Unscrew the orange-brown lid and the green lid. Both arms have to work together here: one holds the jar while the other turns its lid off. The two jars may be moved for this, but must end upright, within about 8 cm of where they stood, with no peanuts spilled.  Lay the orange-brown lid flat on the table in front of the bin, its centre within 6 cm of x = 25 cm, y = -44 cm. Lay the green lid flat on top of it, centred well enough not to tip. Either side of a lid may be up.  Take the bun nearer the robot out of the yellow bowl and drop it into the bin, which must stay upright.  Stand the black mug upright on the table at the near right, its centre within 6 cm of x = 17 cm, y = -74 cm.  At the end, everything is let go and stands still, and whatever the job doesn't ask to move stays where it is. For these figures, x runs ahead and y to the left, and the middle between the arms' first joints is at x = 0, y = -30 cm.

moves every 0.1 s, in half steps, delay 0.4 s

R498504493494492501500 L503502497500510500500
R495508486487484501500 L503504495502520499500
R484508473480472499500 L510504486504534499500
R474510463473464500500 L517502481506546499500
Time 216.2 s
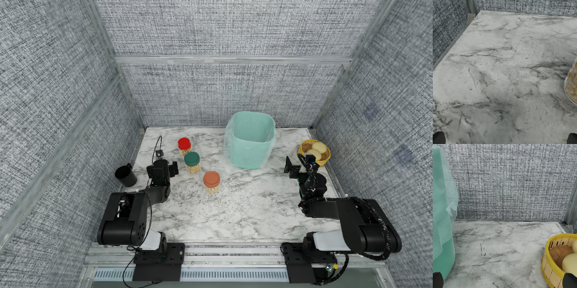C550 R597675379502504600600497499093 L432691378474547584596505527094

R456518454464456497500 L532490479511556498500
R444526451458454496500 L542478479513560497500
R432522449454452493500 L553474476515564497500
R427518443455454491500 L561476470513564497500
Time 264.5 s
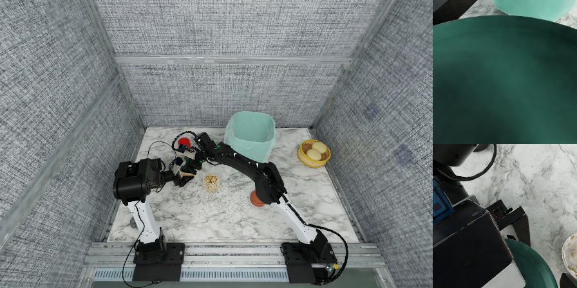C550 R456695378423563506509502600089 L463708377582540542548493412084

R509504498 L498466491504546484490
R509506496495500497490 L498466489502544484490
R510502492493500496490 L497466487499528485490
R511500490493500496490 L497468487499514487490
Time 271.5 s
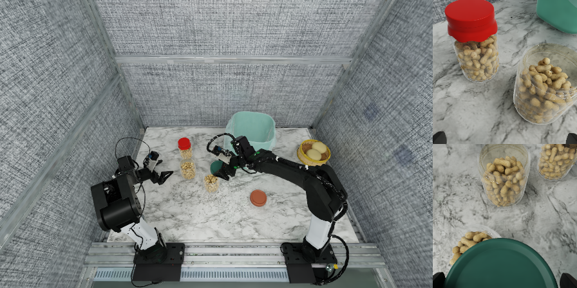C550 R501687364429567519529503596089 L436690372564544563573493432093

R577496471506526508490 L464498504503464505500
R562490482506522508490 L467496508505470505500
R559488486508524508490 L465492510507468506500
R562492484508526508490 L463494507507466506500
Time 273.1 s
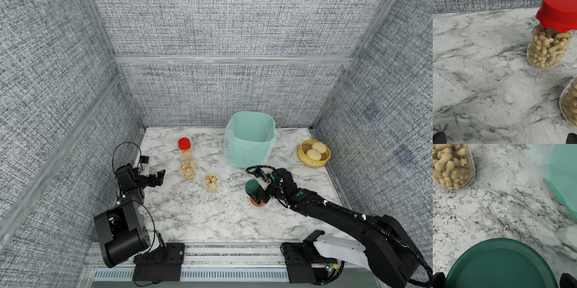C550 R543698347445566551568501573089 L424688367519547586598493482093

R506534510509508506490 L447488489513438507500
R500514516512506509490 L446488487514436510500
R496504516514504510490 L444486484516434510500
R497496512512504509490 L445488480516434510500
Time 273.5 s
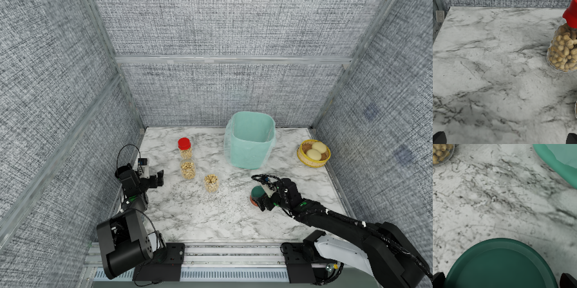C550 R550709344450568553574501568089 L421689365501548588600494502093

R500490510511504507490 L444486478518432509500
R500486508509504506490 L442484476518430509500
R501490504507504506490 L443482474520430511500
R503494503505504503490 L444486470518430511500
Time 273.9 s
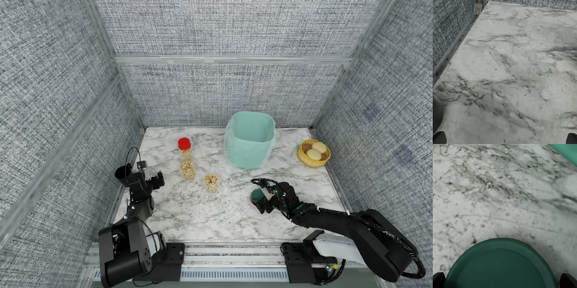C550 R550713345450567555574501567089 L418691362478548585596497527093

R504496501 L444494466516430510500
R504498499 L443500465516430510500
R504498499 L442502469518434513500
R503498497 L450494478518446511500
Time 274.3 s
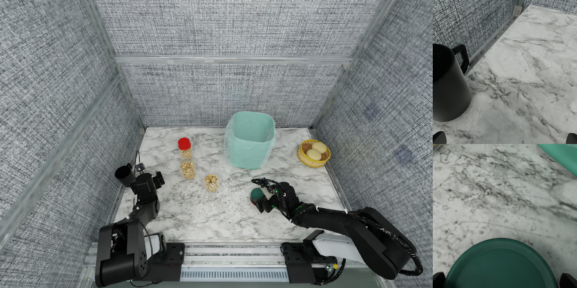C550 R549712346449565557574500567089 L414691359454544577585499552093

R503498497 L457484490520460511500
R503498497 L466476504524472510500
R505498497 L470480511522480510500
R505498497 L472484512520484509500
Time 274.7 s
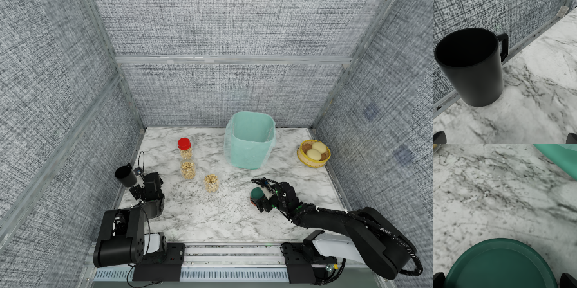C550 R549712346449565557575500566089 L408696355433543561569503573093

R502496499 L474482512520486509500
R500494500 L474482512518486509500
R500494500 L477482511516488510500
R502494500 L479480509514488510500
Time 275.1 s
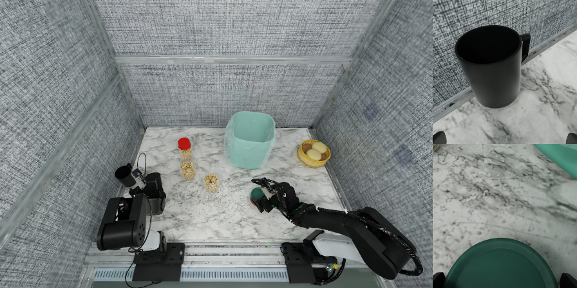C550 R550712346450565557575500566089 L405697355428540557563502578093

R502494500 L484478506515490508500
R500494500 L486478505513492507500
R500494500 L487480503511492507500
R500494500 L487484501509492506500
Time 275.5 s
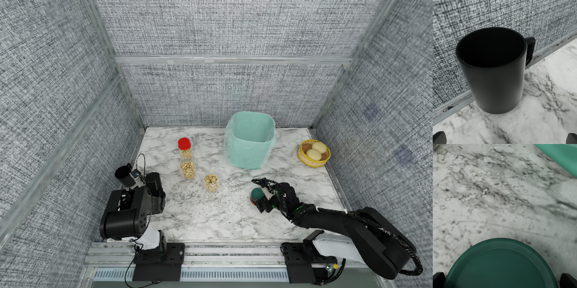C550 R550712346450565557575500566089 L403698356426538556561500579093

R500494500 L489484502508492508500
R500494498 L489484502508492508500
R500494500 L489484502509492506500
R502494500 L489486502509492506500
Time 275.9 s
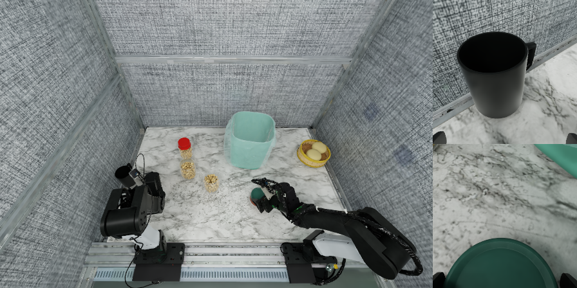C550 R550712346450565557575500566089 L403698356426537556560499580093

R502494500 L491486502507492506500
R500494500 L491486502507492506500
R500494500 L489486502507492506500
R500494500 L490488500507492506500
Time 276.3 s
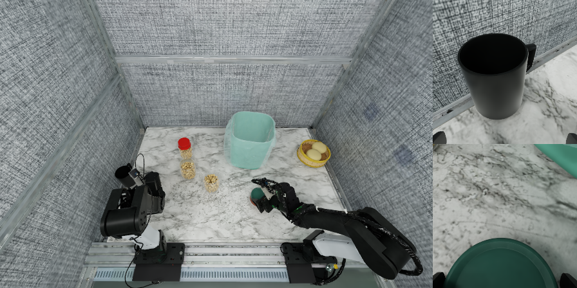C550 R550712346450565557575500566089 L403697356426536556560499580093

R500494500 L490490498507492506500
R500494498 L490490498507492506500
R500494500 L492490498507492506500
R500494500 L490490498507492506500
R500494500 L490490498507492506500
R500494500 L490490498507492506500
R500494500 L490490498507492506500
R500494500 L492490498507492506500
R502494500 L492490500507494506500
R502494500 L496490501505496505500
R500496498 L498490501505498503500
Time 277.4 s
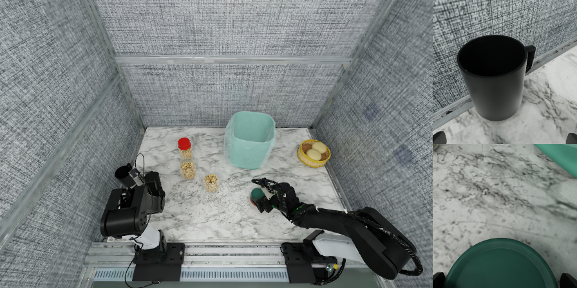C550 R550712346450565557575500566089 L402697357425535556560499580093

R500496498 L498492501
R500494498 L498492501
R500494500 L498492501
R500494500 L498492501
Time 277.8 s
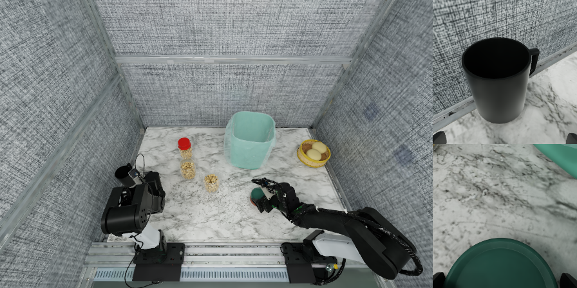C550 R550712346450565557575500566089 L402696356424534555558498581093

R500496500 L498492501
R500500500 L498492501
R500500500501500502514 L498492501
L498492501
L498494500
L498496500
hold
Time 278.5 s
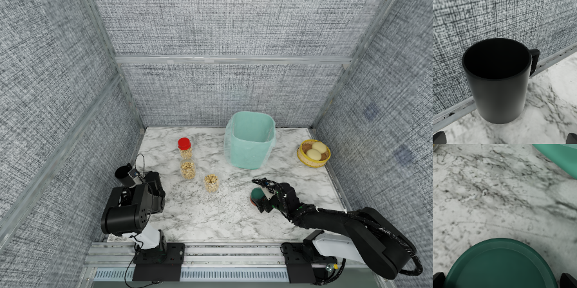C550 R550712346450564558575500566089 L402696356424534555558498581093

hold
R506476493
R509448488
R519420488498504500500
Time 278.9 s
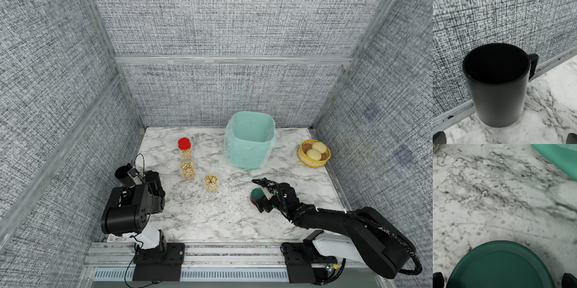C550 R550712346449564558575500566092 L402695357423532556558497581093

R528406494495506497500
R551442510483518492500
R569482519472526487500
R563514513470524487500
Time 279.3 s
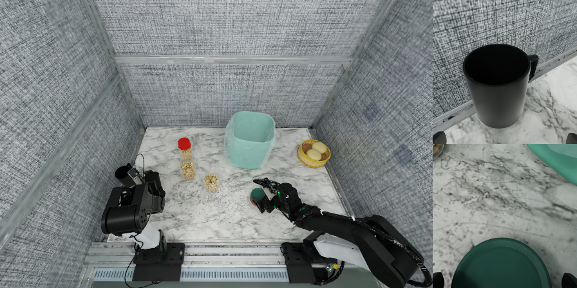C550 R551705345449561561576499565092 L402695357423532556558497582093

R562514517472526487500
R563500528478528490500
R558490533483528494500
R560484539483530494500
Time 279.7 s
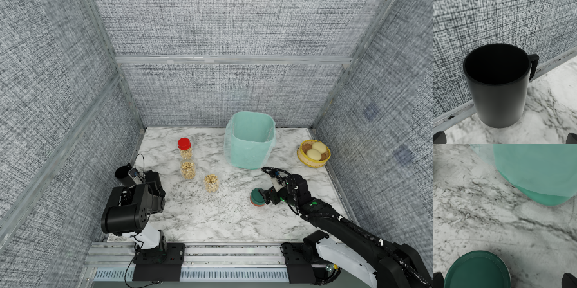C550 R560697351459566563584500554092 L402695357423532555558498582093

R565486538481532493500
R557488535483528496500
R561488536483530496500
R565490536480532497500
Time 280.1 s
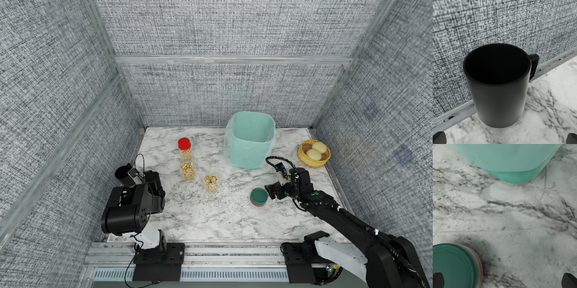C550 R569698355470573561591502542092 L402695357423532555558498582093

R559488535483530496500
R563486536482532498500
R566486535482534498500
R560488531482530498500
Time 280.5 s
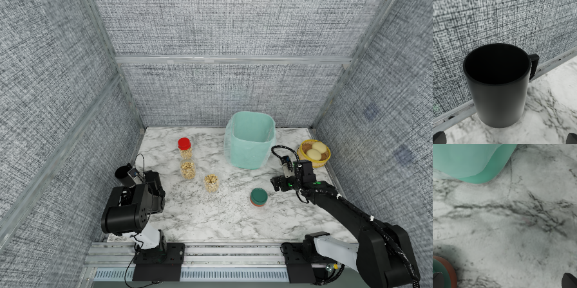C550 R579698362481579558596504526092 L402695357423532555558498582093

R564488532482532500500
R568490533479534501500
R561490529481530502500
R563490530479532501500
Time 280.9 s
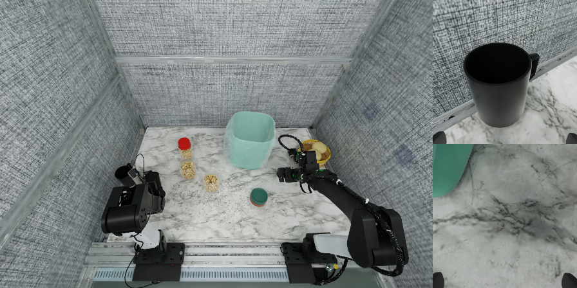C550 R589697369492583555600504509092 L402695357423532555558498582093

R563492528477534503500
R558492524479530503500
R564494524479534503500
R567494520476536506500
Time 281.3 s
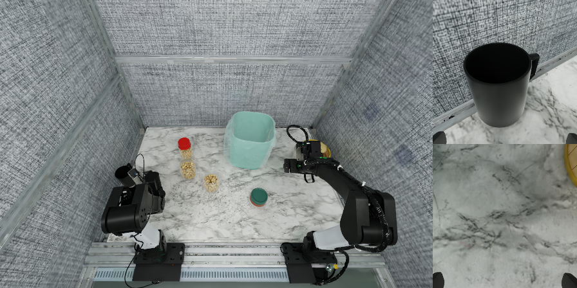C550 R599696376499587549600505493092 L402695357423532555558498582093

R559494519478532505500
R561494521478532507500
R562496517475534508500
R554496515478530507500
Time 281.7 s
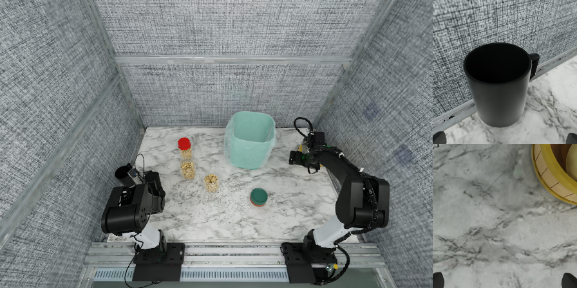C550 R609695383504591541597506476092 L402695357423532555558498582093

R560496515477534509500
R559496510475534510500
R552496513477532511500
R549500504477530511500
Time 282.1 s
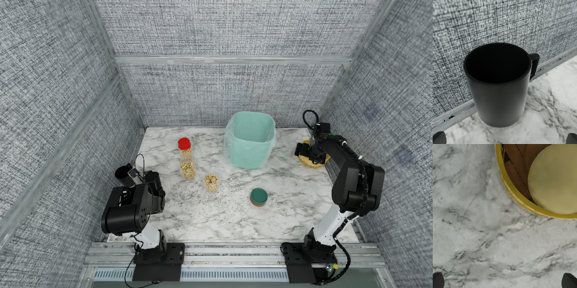C550 R619694391507593535591508460092 L402695357423532555558498582093

R539502493477526511500
R534502494479522511500
R529502491479520509500
R522502487481516510500
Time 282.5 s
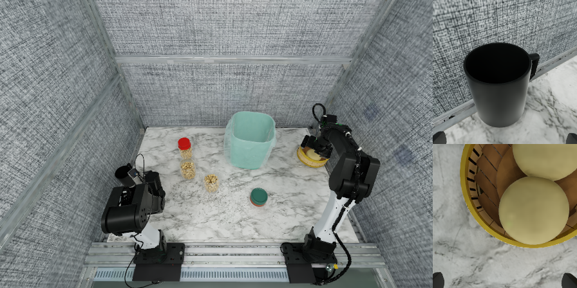C550 R628693397508596528584509446092 L402695357423532555558498582093

R514504485481514510500
R510504484484512508500
R510504484486510509500
R510504484486510509500
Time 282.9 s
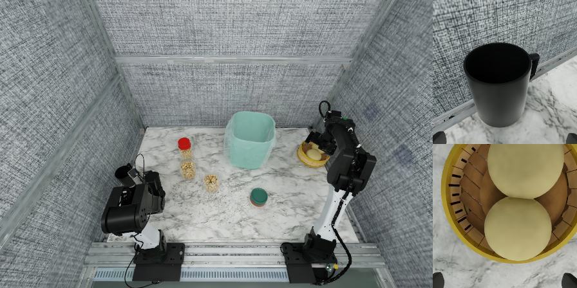C550 R634693401508597523577509437092 L402695357423532555558498582093

R512502486486510509500
R508504485486508507500
R501506480486506507500
R494508474486504507500
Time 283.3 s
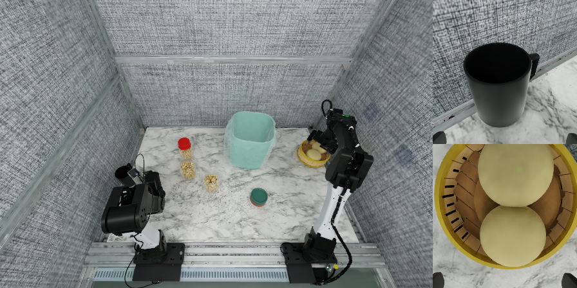C550 R637693402507598521574509433092 L402695357423532555558498582093

R495506476488502505500
R496504481490502506500
R496504483493500504500
R496504483493500504500
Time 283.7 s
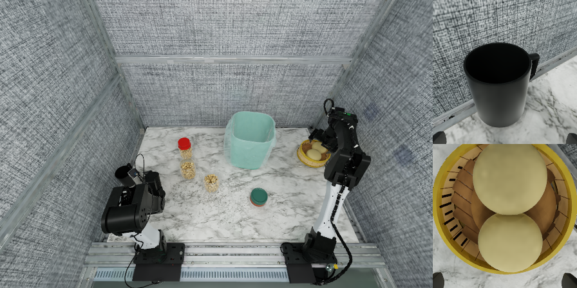C550 R638693402506598519572508431092 L402695357423532555558498582093

R498504483493500504500
R498504483493500504500
R498504483493500504500
R498504483493500504500
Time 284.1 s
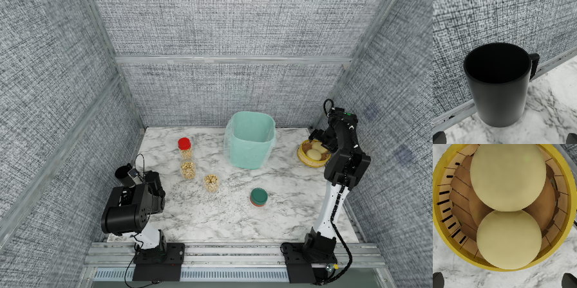C550 R638693402506598518571509431092 L402695357423532555558498582093

R498504483491500504500
R498504483493500502500
R497502489493500502500
R498502491
R498502491
R498502493
R499502496
R499502496
